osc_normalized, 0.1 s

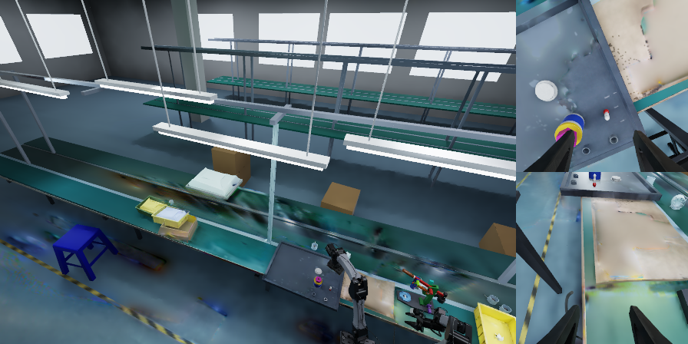R 223 -105 75, 27 83 -49, 96 -24 14, 53. L 356 377 193, 21 -18 -96, -53 -85 4, 62. Camera -861 589 1754, 80 25 -54, 30 -95 0

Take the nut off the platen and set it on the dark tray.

[0.000, 0.000, 0.000, 0.000, 0.000, 0.000, -0.17, 0.001, 0.089, -0.022, 0.042, 0.011, -0.012, -0.35]
